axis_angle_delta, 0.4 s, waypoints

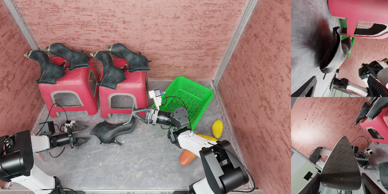R 279 -31 296, 12 98 16, 63 5 -77, 65. L 289 228 82, 42 -88 -23, 27 -12 95, 86. Camera -121 -69 891, 63 -1 -78, 0 -100 1

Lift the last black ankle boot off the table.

right gripper: 6.0
left position: 0.4 -0.9 -2.3; rotation: 0.86 0.28 -0.42 4.6; gripper: 8.5
